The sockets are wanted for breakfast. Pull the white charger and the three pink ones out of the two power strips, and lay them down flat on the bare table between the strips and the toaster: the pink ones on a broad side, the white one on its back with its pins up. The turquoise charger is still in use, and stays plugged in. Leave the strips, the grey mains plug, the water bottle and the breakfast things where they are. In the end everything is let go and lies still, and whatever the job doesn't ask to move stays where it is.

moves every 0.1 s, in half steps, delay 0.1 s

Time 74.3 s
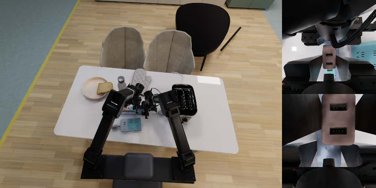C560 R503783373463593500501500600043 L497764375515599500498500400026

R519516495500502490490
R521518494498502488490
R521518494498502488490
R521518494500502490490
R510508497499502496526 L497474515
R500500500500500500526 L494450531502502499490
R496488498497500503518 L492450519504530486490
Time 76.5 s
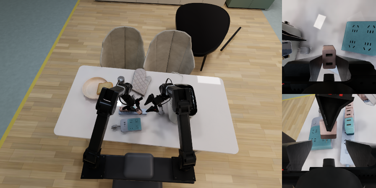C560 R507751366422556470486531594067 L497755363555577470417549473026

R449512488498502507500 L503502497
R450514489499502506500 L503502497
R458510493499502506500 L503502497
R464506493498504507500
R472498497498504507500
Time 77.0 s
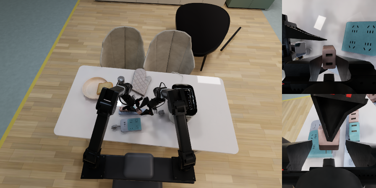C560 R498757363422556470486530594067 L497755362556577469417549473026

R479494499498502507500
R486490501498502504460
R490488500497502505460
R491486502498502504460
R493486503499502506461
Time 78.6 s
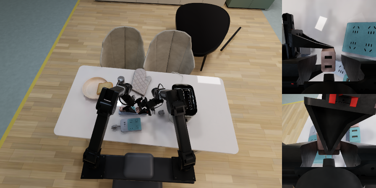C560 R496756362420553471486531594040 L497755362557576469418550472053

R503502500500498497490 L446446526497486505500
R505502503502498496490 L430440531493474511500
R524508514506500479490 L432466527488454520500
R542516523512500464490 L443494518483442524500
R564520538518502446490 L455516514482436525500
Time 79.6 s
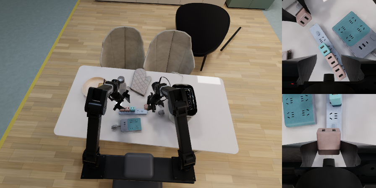C560 R517763375470595488501513599040 L475751371545589492454515413053

R578548545521502437490 L459520516485436525500
R569576534517504445490 L459522516486440524500
R542584520509502467490 L465530511488450520500
R519576513506502485490 L469538507488458517500
R507554512505500496490 L480540501493474511500
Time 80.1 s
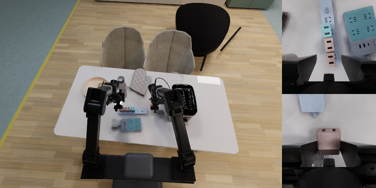C560 R528778380503600497504503600040 L468757375531595499492502400053

R508540509 L487536500497488505500
R508520509 L493522501
R508508509 L494512499
R506502508 L494504499
R508504506 L494504499
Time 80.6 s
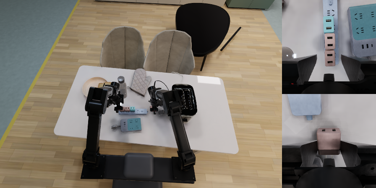C560 R528783381502600498504502600040 L467761375530596499497500400053

R508504504 L496504498
R508504504 L496504498
R508502504 L496502498
R505502503 L496502498
hold
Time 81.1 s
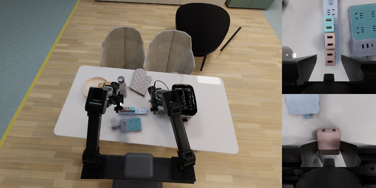C560 R529783381504600499504501600040 L466761375529596499497500400053

hold
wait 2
R502500499500500500517
R500500497500500500517
R499500498500500500515
hold
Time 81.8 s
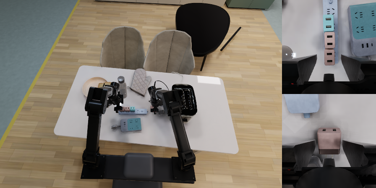C560 R529783381504600499504501600055 L466761375529596499498500400053

hold
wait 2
R498472501
R498446501
R477414498500490500500
R458400490498480501500
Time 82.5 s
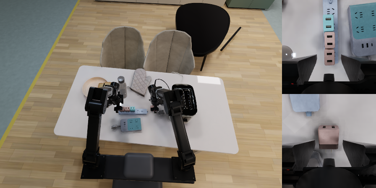C560 R528774382504600500503500600056 L466761375529596499498500400053

R417418480495460507460
R390442476494444508460
R375458473493436511474
R375462470492434509493
R385470473492438509500
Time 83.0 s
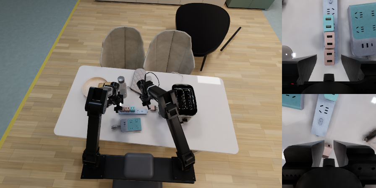C560 R502758379498600500461500592017 L466761375529596499498500400053

R395474472492440509500
R421498476492454506500
R442516480493466503500
R474532487494482502500 L497500500
R492536491496492501500 L494500499
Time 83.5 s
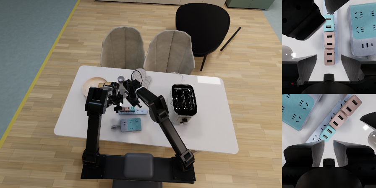C560 R484758375495600494433501574017 L466761375529596499498500400053

R499524498 L496500498
R498514501
R498506501
hold
hold
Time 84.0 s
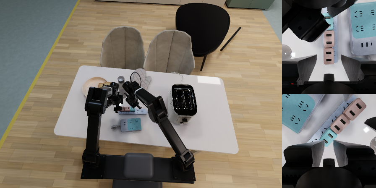C560 R484760375495600494433501574017 L465762374529596499498499400053

hold
hold
hold
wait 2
R499516498 L501512502
R496530495 L501528502
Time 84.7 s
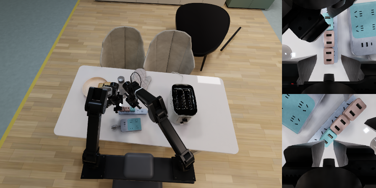C560 R484761375494600494433501574017 L465762375529596499498500400053

R496534495 L500542500
R495530494 L500550497
R496518495 L502544499
R497514497 L502538499
R502518490497500497500 L503526500
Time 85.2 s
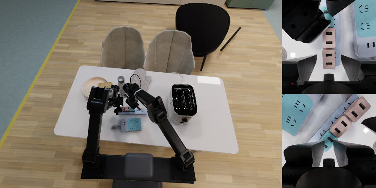C560 R484766375494600494433500574017 L465771374529596499497500400053

R506524485496500495500 L501518502
R507526484496500495500 L500510500500498500460
R509530482495500494500 L500504500500498500460
R509530482495500494500 L502504499500498500460
R509528482495500494500 L502504499498498501474
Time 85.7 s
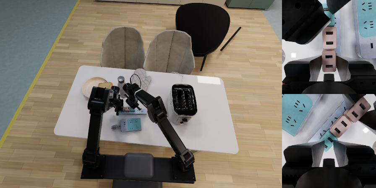C560 R484766375494600494433500574017 L466773375529596500497501400026

R510528484495500494500 L500502497498498501474
R509528482495500494500 L500502497498500501474
R509528482495500494500
R509528482495500494500
R510528484495500494500
R510528484495500494500
R509528482495500494500
R509528482495500494500
R509528482495500494500
R509528482495500494500
R509528482495500494500
R510528484495500494500 L501496502502500499490
R509528482495500494500 L503492503
R509528482495500494500 L505488506500500497490
R509528482495500494500 L506484508501500494490
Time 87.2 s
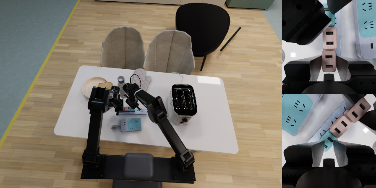C560 R484766375494600494433500574017 L466773375528596500498500400026

R509528482495500494500 L509480508502500493490
R509528482495500494500 L509476508502500493490
R509528482495500494500 L508468506502500493490
R509528482495500494500 L507460505
R510528484495500494500 L501448502500498497490
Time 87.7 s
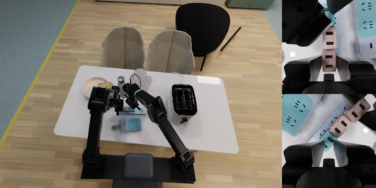C560 R483765374494600494432500574017 L465772374527596498498499400026

R510530487495500494500 L497440500502500499490
R511534486495500494500 L500450503
R513528487495500494500 L500478503
R513526487496500495500 L501496494
R513526487495500494500 L502494499
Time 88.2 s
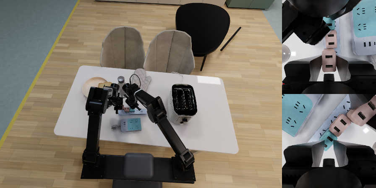C560 R483766374494600494432500574017 L465765374527596499498500400026

R513526487495500494500 L500494500
R513526487495500494500 L501492502
R513526487495500494500 L501494502
R513526487495500494500 L501494502
R513526487495500494500 L501496502
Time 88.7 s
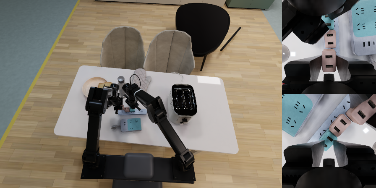C560 R483766374494600494432500574017 L465765374528596499498500400026

R513526487496500495500
R513526487496500495500
R513526487495500494500
R513526487495500494500
R513526487495500494500
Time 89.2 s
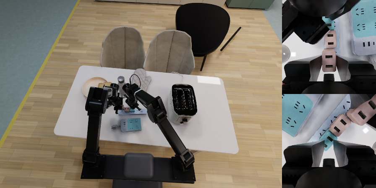C560 R483766374494600494432500574017 L465765374528596499498500400026

R513526487495500494500
R505504493497500497500 L479480496
R499482498500500500500 L461460493503502497490
R505470503 L490452490524518488490
R511458507 L534456488544534477490
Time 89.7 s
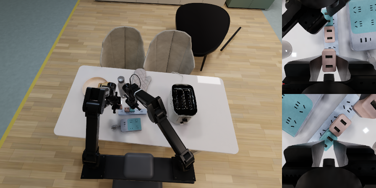C560 R484765374495600493432501573017 L460758372530595503496504400026

R520438515500500503540 L577464494556546470490
R525424521501500507540 L591468504563550470490
R540426514496502514538 L595476505564550471490
R555434501490504519519 L596480507563548472490
R559442493485506523507 L602484505563550472490
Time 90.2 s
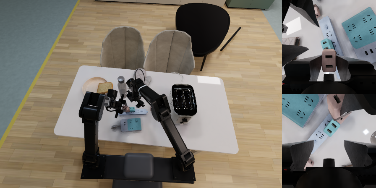C560 R492753375489599489434501575067 L479754368556579524467548419026

R559444493486506527500 L606488504561552474490
R550448488487506526500 L598494500555548476490
R541450487486506524500 L590496499552544478490
R534452488488506523500 L572494500543536483490
R531456485486506521500 L561494499537528485490
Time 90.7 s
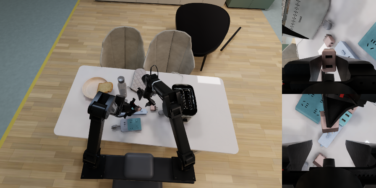C560 R506744373471593478439499579067 L500754366577558526456578456026

R517476486491504515500 L539492504527518489490
R500494487495502509500 L525492503518512493490
R484514487498500507500 L514492504510506497490
R477524491 L510494502507504497490
R474532490 L507496502506504498490
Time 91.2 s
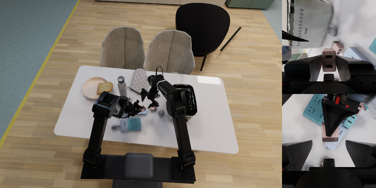C560 R508746369464590474441500581067 L505754366582552525456584468026

R472534491 L504496502506502498490
R476528496 L504496502
R479522496 L504496502
R484510500 L503498500
R487502500
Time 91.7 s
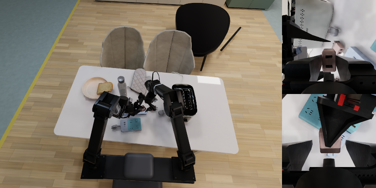C560 R504755367464590474441500581067 L505754366582551526457585470026

R491496502501500502460
R494492502501500502460
R494490502501500502460
R494488502501500502461
R494488502501500502461
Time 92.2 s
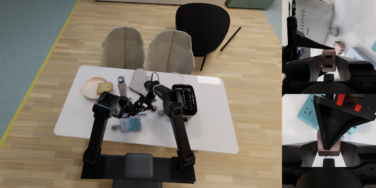C560 R503756367464590474441500581040 L505753366582550526457585470026

R494488502501500502461
R495490504 L500500500500500500528
R496490501 L500500500500500500528
R496490501 L500502500498500501523
R498496501 L500500500498500501506
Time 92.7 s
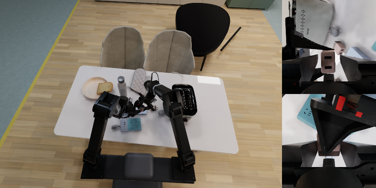C560 R503755367464590474441499581040 L505753366582550526457585471052

hold
hold
hold
L478484495
L453470487
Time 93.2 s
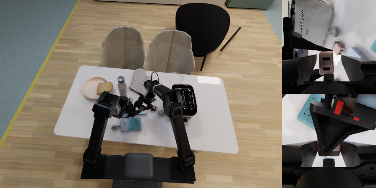C560 R503754367464590474441499581040 L504753366582551525456585470053

R503502500 L426466488485488504500
R504502499503500497490 L413470488469478510500
R525512495510500487490 L429492498453464515500
R543520496517500476490 L448514506441456520500
R567530497527500463490 L460526512435450522500
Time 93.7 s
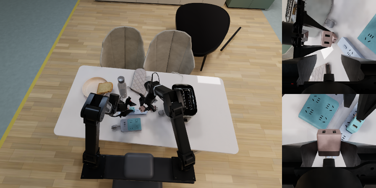C560 R507756365470593478441500581040 L488747366571564528458571443053

R584538496535498454490 L462526513435448522500
R590550496539498450490 L462526513435446522500
R588556501539498450490 L462528510434446523500
R560566508529500466490 L461530506435448522500
R536572512520500481490 L461530503438450522500
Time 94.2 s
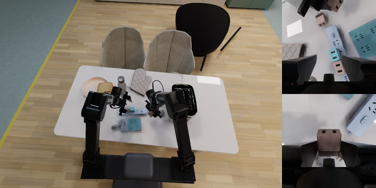C560 R525769362504600500440502580040 L481751372550585516479530407053

R513570513511500491490 L466536499445456519500
R508562506506500495490 L469540497454462517500
R503544507 L480544491469476510500
R503532510 L487542490484488505500
R505516509 L494526492493494503500
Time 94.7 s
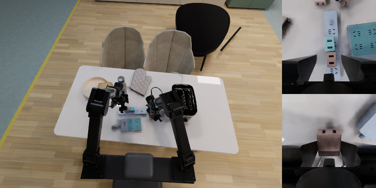C560 R526782363506600504440501580040 L477760373539592501499502400053

R505504506 L495512497497496503500
R505500503 L496504498
R505500503 L497504497
R505500503 L496504495496496501500
R505500503 L495504494494496502500
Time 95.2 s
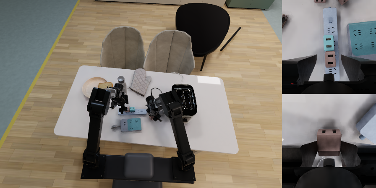C560 R527783363506600504440500580040 L477761374539592502499502400053

R504500502 L496504495
L497502497
hold
hold
hold
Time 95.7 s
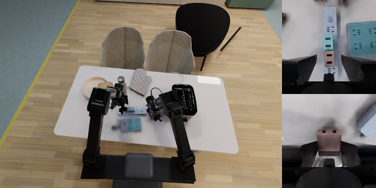C560 R527783363507600505440500580040 L476761373538593500500500400053

R500500500500500500517
R500500500500500500517
R500500500500500500515
hold
hold
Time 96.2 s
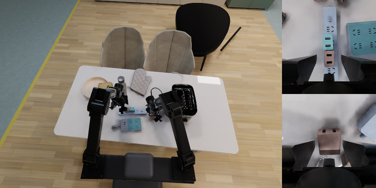C560 R527783363507600505440500580056 L476761373538593500501500400053

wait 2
R499474498
R499450498
R480418504497504503500
R464402503497508505500
R426414511492516512461
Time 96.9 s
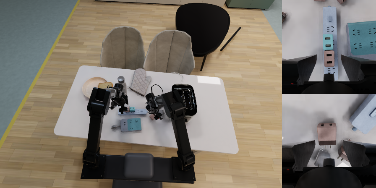C560 R524770365506600506441499581056 L476761373538593500501500400053

R396436518488522517460
R382454516484526521474
R384460512481528521492
R396468512484526518500
R407474509484524515500
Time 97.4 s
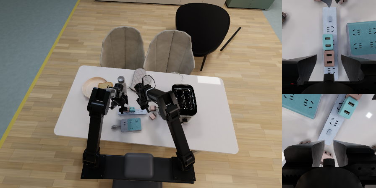C560 R498756373491600500456497590017 L476761373538593500501500400053

R427496502486520511500
R445516499488516510500
R472532494491510505500 L498500501
R488534494494504502500 L496500501
R495520497
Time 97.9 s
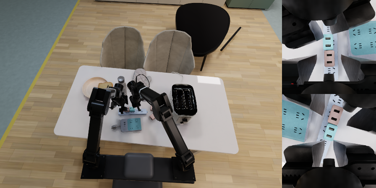C560 R487759374486599494465501594017 L476761373538593500501500400053

R493508498
R494500499
R495500497
R495502497
R495502497
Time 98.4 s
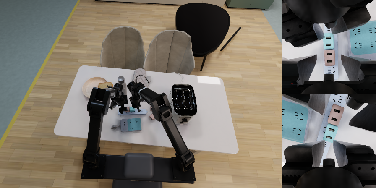C560 R487760374485599494465500594017 L476761374538593500501500400053

R496502498
hold
hold
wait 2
R497514497 L502514499
R495530497 L502530499
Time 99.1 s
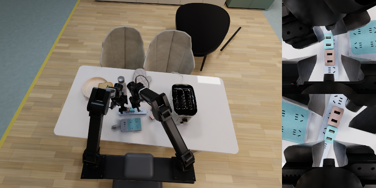C560 R486761374485599494465501594017 L476762373538593500501500400053

R493534498 L501542502
R496530498 L503544503
R497516503 L502538506
R498512504 L502530506
R506516501500500497500 L502520506
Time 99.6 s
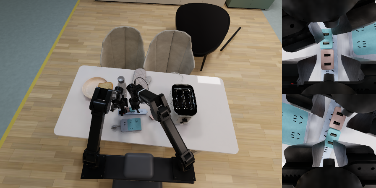C560 R486766373485599493465501594017 L475772372538593499501498400053

R513520497501500494500 L503512507
R515524496499500493500 L503504507504500499460
R517528496501500492500 L502500506503498500460
R517526496501500492500 L501500504502498499460
R517526496501500492500 L502500499499500498474
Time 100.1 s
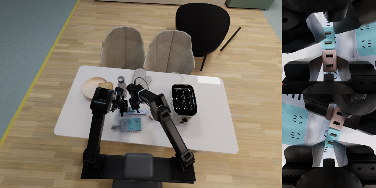C560 R486766373485599493465501594017 L476773374538593501500501400026

R517526496499500493500 L502498499499500498474
R517526496499500493500 L500500500500498500474
R515526496499500493500
R515526496499500493500
R516526495499500493500
R517526496499500493500
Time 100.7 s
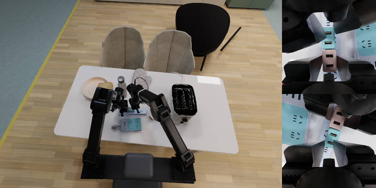C560 R486766373485599493465501594017 L476773374538593501501501400026

R517526496499500493500
R516526495499500493500
R515526496499500493500
R516526497499500493500
R517526496499500493500
R518526493501500492500 L503496503
R518528490501500492500 L505492506500502497490
R518528490498500491500 L508488509
R516528492498500491500 L510484510501502494490
